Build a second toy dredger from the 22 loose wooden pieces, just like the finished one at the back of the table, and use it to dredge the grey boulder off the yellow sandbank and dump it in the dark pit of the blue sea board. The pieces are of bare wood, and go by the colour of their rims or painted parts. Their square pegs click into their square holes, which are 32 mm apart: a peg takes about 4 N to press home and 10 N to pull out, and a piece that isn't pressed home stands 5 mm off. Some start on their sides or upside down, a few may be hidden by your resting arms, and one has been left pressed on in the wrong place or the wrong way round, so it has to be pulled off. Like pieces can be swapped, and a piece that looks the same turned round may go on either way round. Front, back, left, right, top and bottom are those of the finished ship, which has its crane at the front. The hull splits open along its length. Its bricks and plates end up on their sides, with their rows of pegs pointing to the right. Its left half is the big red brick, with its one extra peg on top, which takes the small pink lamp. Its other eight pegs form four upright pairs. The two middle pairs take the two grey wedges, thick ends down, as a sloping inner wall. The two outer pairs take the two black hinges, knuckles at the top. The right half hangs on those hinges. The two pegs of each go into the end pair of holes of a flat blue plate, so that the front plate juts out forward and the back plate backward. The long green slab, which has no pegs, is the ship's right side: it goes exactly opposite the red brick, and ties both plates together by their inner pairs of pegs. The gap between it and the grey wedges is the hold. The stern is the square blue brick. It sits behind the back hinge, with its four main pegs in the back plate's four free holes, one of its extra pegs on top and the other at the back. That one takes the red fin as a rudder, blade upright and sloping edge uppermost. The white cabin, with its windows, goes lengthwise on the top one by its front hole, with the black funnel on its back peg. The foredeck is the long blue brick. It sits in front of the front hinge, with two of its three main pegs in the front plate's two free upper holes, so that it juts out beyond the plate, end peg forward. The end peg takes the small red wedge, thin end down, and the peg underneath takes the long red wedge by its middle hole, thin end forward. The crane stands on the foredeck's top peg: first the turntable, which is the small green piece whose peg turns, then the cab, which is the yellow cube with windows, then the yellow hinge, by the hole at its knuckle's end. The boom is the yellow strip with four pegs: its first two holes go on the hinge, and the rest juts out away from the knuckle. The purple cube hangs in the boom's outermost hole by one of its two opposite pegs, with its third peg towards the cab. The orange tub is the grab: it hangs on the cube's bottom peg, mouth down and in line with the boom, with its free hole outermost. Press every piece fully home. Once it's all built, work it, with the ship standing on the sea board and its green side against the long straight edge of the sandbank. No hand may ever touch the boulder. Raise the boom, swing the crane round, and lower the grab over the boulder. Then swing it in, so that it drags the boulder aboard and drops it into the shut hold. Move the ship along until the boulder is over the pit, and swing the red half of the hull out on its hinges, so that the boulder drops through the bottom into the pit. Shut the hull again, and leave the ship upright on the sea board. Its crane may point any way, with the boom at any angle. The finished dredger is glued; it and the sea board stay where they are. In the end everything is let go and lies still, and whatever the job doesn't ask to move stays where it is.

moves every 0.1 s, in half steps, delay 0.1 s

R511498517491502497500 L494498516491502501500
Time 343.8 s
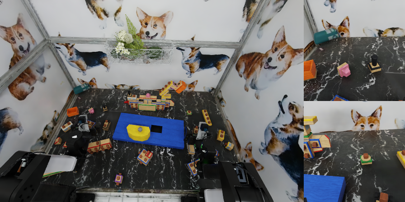C550 R565677351497520598600504502093 L414672359486515598599509513092

R524496532484502494500 L486496533482502505500
R540478548474502491500 L475482546470506506500
R554464551468502488500 L465472548461508507500
R553458529458500487500 L461472524452512504500
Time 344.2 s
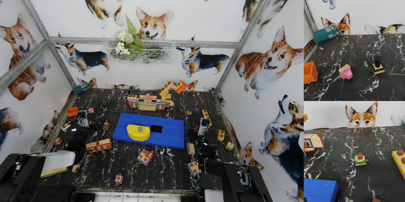C550 R569675356500527596600502499093 L411669365486522597599511512092

R548464504447498490500 L465484502442516500500
R541464468442496493500 L469486465437516496500
R534460443440494497500 L475482442434518491500
R522452411441494501500 L485470409437518485500
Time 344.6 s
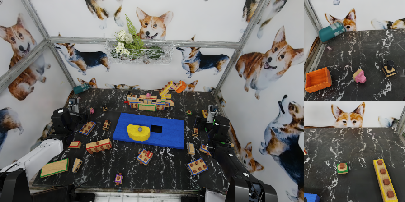C550 R579662360505542590600496496093 L402659368488540591599513508092

R510444390440492504500 L493462386439518481500
R495450378447492507500 L508468372445516479500
R483456374451492509500 L519474371451514478500
R475484399461492510500 L526494398461512481500
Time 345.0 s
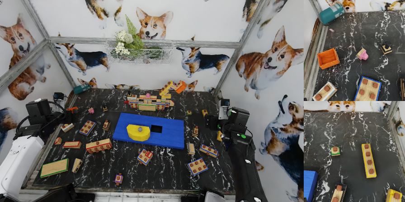C550 R585648348506561579600495496093 L397647355494559580600508502092

R475496427470492508500 L526506427470510484500
R479504451480492506500 L522510451479510487500
R485494464489494505500 L517500464487508492500
R491480472495496503500 L511486473494504494500
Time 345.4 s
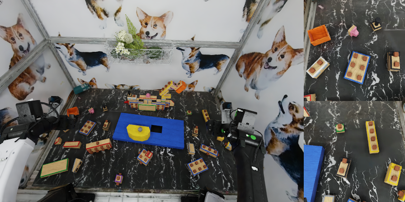C550 R582648338502572569600499498093 L400647344501571570600500498092

R492474481 L509478482
R492472488 L505478487
R492476491504494499500 L504480492
R494476494506496498500 L504480495
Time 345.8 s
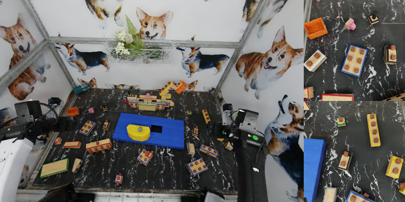C550 R582648335501575566600500498093 L400647341503574568600499497092

R493474497506496498500 L503480498506504498500
R494476499506496498500 L503478498506504498500
R496486501 L502480499504502499500
L502488499
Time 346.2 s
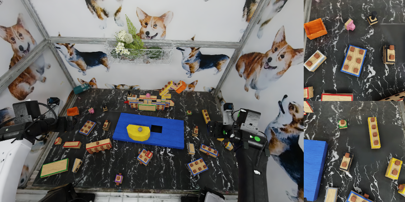C550 R581645335501573568600500500093 L400646341504573569600498497092

hold
hold
hold
hold
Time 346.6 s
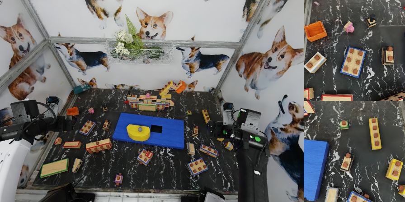C550 R581645335500573568600500500093 L401645341504572569600498496092

hold
R482492469489500502500 L519492468492500498500
R460482438482500505500 L537482437483500497500
R441468390472502505500 L555470388473500496500
R429464355465502505500 L562466352463498496500
R436478338458504506500 L552482337457496497500
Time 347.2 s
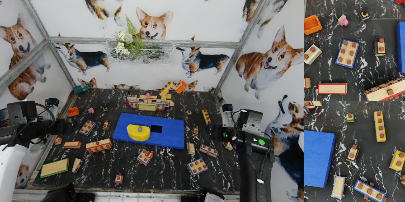C550 R575639326498576564600501503093 L406639332506575566600497494092

R448498337454506507500 L537500337453492498500
R467516365456508506500 L519518367457492500500
R476520393462508504500 L508522393462492501500
R491520433472508502500 L500522432472492502500
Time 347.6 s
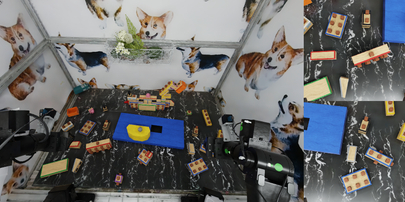C550 R567634305496584554600503503093 L413634311507583555600496493092

R498516461481506501500 L499518462479494502500
R503510479489504498500 L495514482487494502500
R504506488493504497500 L494510492492494503500
R504504492496504498500 L495506496494496502500
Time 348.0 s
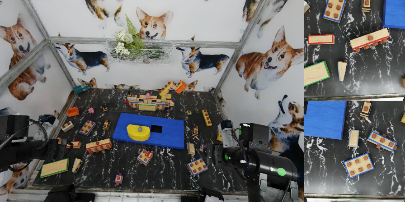C550 R565636299496588547600504501093 L414635304507587549600495495092

R504502495 L494506499494496502500
R502502496 L494504499
L496504501
hold
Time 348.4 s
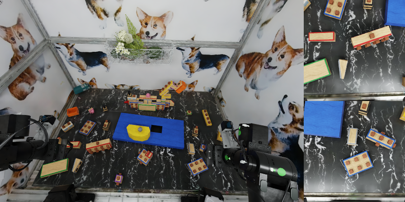C550 R566636299497589546600503500093 L413636304506588547600496496092

hold
hold
hold
R479504529494484502500
R460510558488468501500
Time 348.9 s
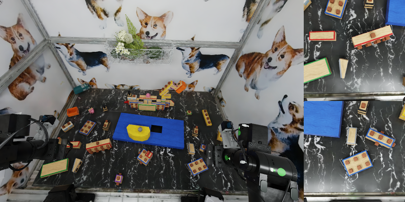C550 R565636299497589546600503500093 L413636304505588546600496497092

R422522589483450500500
R401534608482444498500
R376540598487444495500
R367540585491448494500
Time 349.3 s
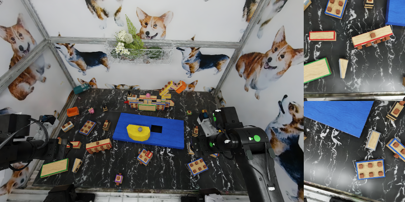C550 R552641310486594530595505530093 L413636304505588546600496497092

R357542560496450493500
R354544545496452493500
R350552521497454492500
R350556507496456491500
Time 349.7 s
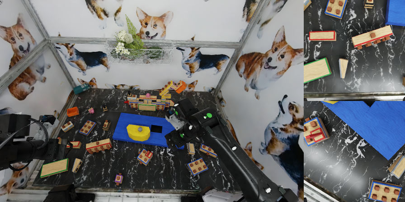C550 R528649317482597517580504559093 L413636304505588546600496497092

R369554492497464492500
R383548487500470493500
R417538488501480494500
R438528491502484496500
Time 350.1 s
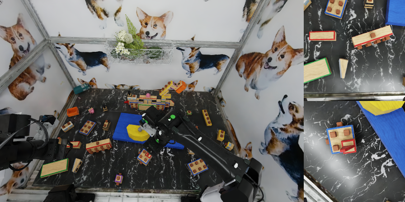C550 R507658314484598509564503576093 L413636304505588546600496497092

R467516501502494499500
R484510508
R494506509
R496506508
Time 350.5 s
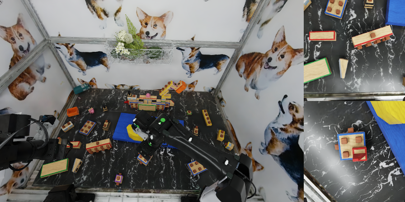C550 R502660312484598509561502580093 L413636304505588546600496497092

R496506508
R496506508
R497506507
R499506503
hold
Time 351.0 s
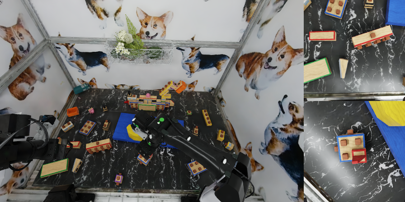C550 R501660313484598509561502579093 L413636304505588546600496497092

hold
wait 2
L488538501488490501500
L477576501477482501500
L463614496462472501500
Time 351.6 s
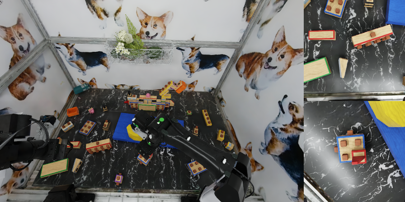C550 R501660313484598510561502579093 L413639304505590544600495498092

L454624492459464504500
L457600493467468505500
L464576493476474507500
L474538498490484507500
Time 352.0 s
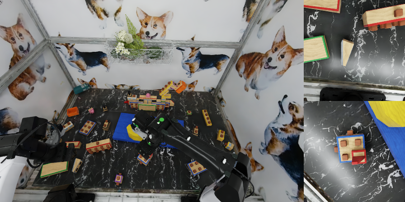C550 R501660313484598510561502579093 L409657301502598522599495512092

L483516500497490507500
L487506499500494507500
L489506498499494506500
L491506497498496504500
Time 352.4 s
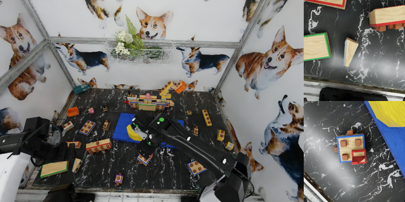C550 R501660313484598510561502579093 L408660302500598520599496516092

L491506494498496504500
L492504496
L495504496
L496502498
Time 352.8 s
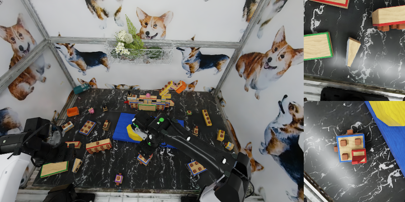C550 R501660313485598509561502579093 L407660302499598519598498517092

hold
hold
hold
hold
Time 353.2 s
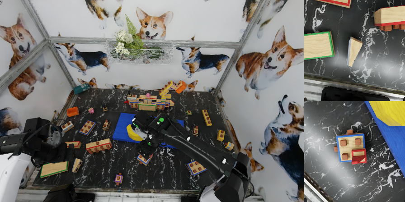C550 R501660313485598509561502579093 L406660301498598519598499518092

R529498521501508502500 L521490527500516500500
R560498542502518503500 L543482553500532500500
R606496564504530507500 L580472583502552499500
R631486573509536510500 L605466605504562499500
R646482563513538513500 L628470600506564498500
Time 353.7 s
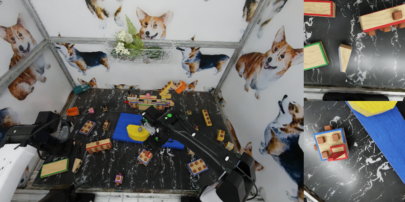C550 R513663320487599511572502570093 L414659309501599517600499499092

R646484551516536513500 L640474589508562497500
R648492533517536510500 L651480567506558498500
R648494523518534509500 L657488553505556497500
R647496507520536508500 L662496533503554498500
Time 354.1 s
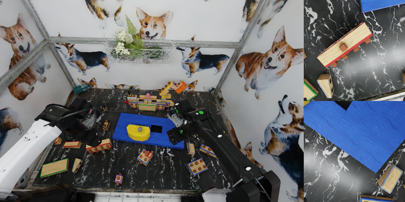C550 R540663328489597520589501547093 L436656321507598516593499463092

R648496497522536507500 L665500519503552498500
R631498484522532504500 L666504499503550498500
R615496478523528502500 L665508487504548495500
R577496482519518499500 L646510476502542496500
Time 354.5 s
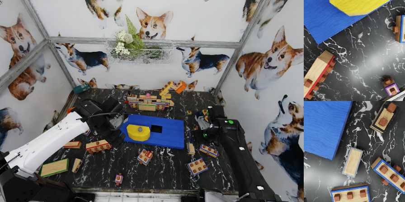C550 R567665326494595529598500520093 L462658323512598513577499436092

R553494489516510499500 L629510473502536496500
R522492500513500501500 L597506476502526496500
R506492506510496500500 L573504480502520496500
R496490508508494502500 L544500490501510497500
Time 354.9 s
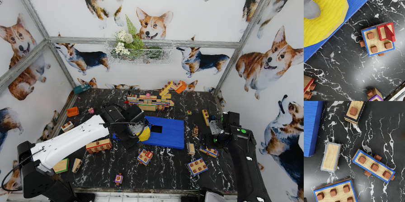C550 R576665322499594534599498510093 L480660318515598511563499423092

R494488509508494502500 L527498497501506497500
R494488506507494503500 L517498500
R494490506507496503500 L514498500
R496490505506496501500 L514498500
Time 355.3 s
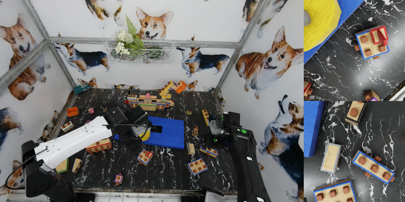C550 R576665323498594534599498512093 L482661318515598511561499421092

R496492505 L514498500
R499494503 L513498498
R499496503 L508500497
L505500497
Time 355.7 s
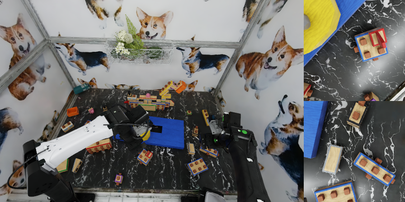C550 R576665323497593536599498513093 L484660318516598511561499421092

hold
hold
hold
hold
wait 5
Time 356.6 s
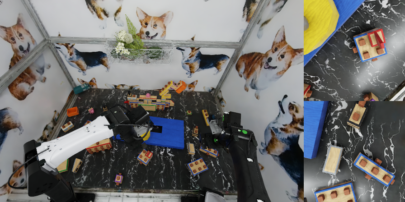C550 R576664323497593537599498513093 L484660318516598511561499420092

hold
hold
L524522496492484506460
L550546493483470511460
L568572486476456518460
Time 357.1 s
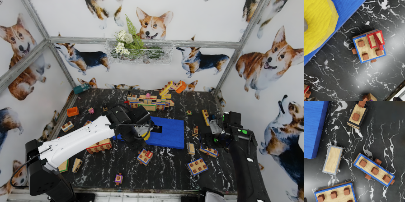C550 R576664323497593537599498513093 L487661318515598510562499422063

L564588476475446524472
L539572476480450523483
L522550478486456519500
L500520486492470513500
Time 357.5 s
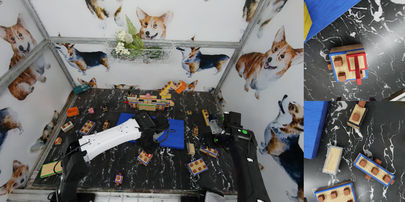C550 R576664323497593537599498513093 L500675315504600502576498435026

L488504493496480508500
L483498497497488507500
L483500497497492507500
L485500496499494506500
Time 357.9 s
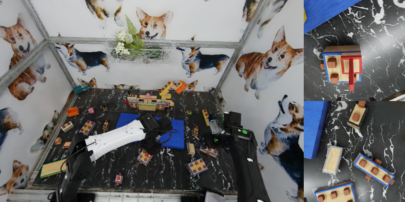C550 R576664323497593537599498513093 L501676314502600500582498442026

L486500497499496506500
L486500497
L489500498
L492500498
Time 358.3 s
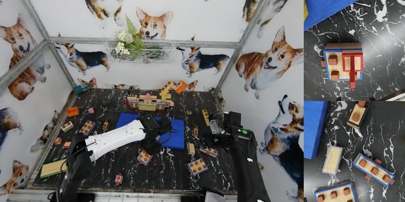C550 R576664323497593537599498513093 L500676314501600500583499444026

L494500499
hold
hold
hold
hold
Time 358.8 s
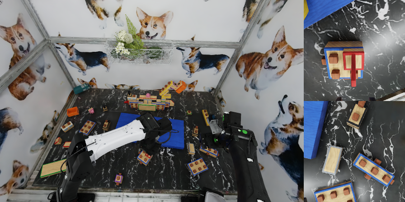C550 R576664323497593537599498513093 L500676313500600499583499444026

hold
hold
L499516503
L499534503
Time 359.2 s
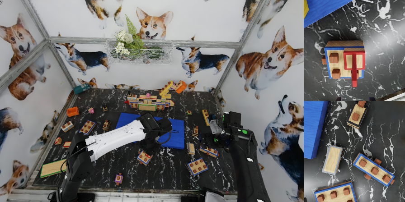C550 R576664323497593537599498513093 L499677313499600499583500444026

L501532502
L512524507503500493500
L517518510504500492500
L514520510504500492500
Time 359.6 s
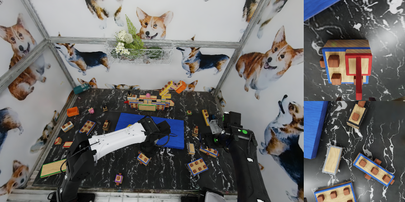C550 R576664323497593537599498513093 L498683312496600497583501444026

L512520507503500493500
L512516507503500493500
L513512505503500493500
L513512505503500493500
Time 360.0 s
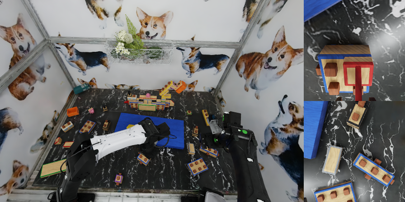C550 R576664323497593537599498513093 L498686313497600498583501444026

L511514505
L509514503
L509508503
L512504504
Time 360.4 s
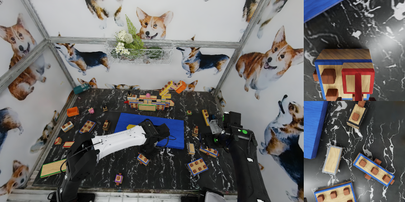C550 R576664323497593537599498513093 L498689313498600498583501444026

L511500505
L509498503
L507498503
L507498503
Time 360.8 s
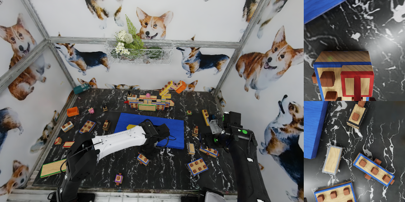C550 R576664323497593537599498513093 L498689313498600499583501444026

L507498503
L506498501
L504498499
hold
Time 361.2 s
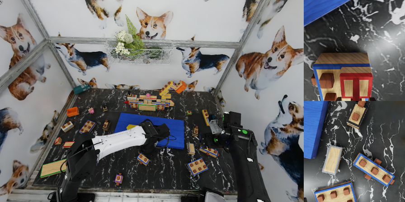C550 R576664323497593537599498513093 L499689313499600499583500444026

hold
L502498499500500500474
L502500499500500500474
L500498500500500500491
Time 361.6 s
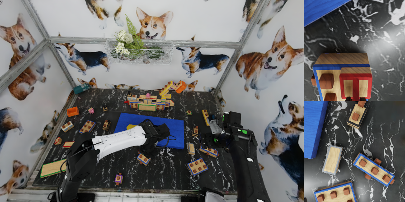C550 R576664323497593537599498513093 L499689313500600499583500444007

L501500502500500500495
L501500502500500500495
L501500502500500500495
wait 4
R484496537518494505489 L502468499
R468494575534486511489 L502436499
R436482620557472520493 L500396500500502490495
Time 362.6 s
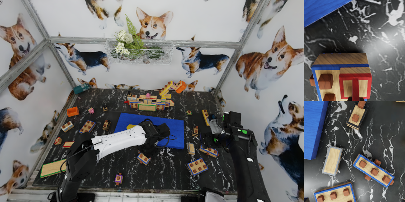C550 R575664325497592539599498514086 L500687314501600500583499444005

R408474646571462527500 L492376498500504486495
R382452650584452532500 L477358491502510477495
R364426645594444536500 L472336490506514469495
R348400615601436538500 L465324487511518459495
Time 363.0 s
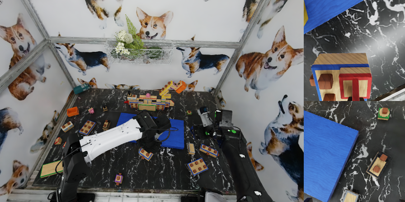C550 R562663343478576562595502532082 L501669314510600501582493443005

R336382589603428539500 L464320486515522451495
R330370538604420536500 L467324486522536439495
R327362501606414535500 L472326490530548429495
R336366447603410532500 L482334498546564421495
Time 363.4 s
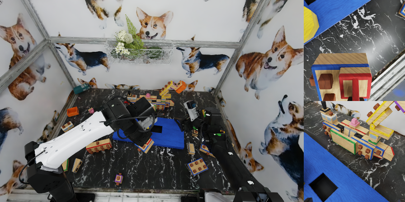C550 R539652355443538573578498562082 L495641313536593508572478434005

R346374408603406527500 L495344503561574415495
R368394365599408522500 L504358507581580419495
R386410338599408518500 L512362507595582419495
R414436329590418512500 L508374502609582426495
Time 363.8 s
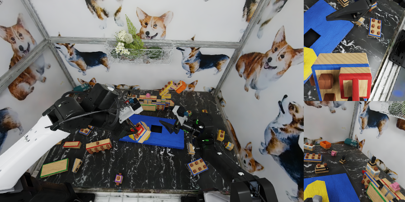C550 R515639345412500548546474585082 L487621314570570513541476412005

R436454331585426508500 L499378496621578428495
R463472359568444505500 L493412490632576435495
R480486388553458503500 L485440486637572439495
R492496428533476502500 L492508491617562452495
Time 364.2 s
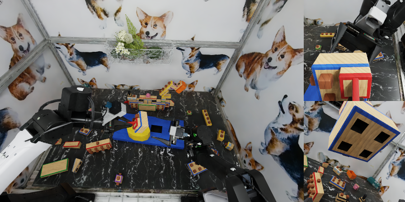C550 R505632324402485510517444581082 L483613315591540513509514401005

R497502456517486500500 L497556499596552464495
R499506477507494500500 L503578498573542475495
R500510486 L499578496556532479495
R499510488 L499544491547524480495
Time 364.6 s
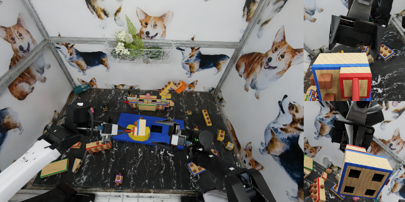C550 R504630318401484501511435575082 L481629317597525504492544411005

R500510490 L498526489539520483495
R500508493 L500498493533514485495
R499504496 L501486494527512487495
L501482494519510489495
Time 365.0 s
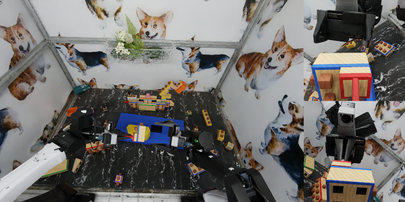C550 R504632317401484500511435575082 L481636316598521501489555417005

L499484496515508490495
L499488496512506492495
L499490496512506492495
L499494496508504494495
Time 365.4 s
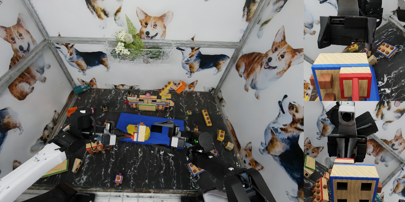C550 R504632317401484500510435576082 L481635316598519500489558420005

L498494497507504496495
L499494498
hold
hold
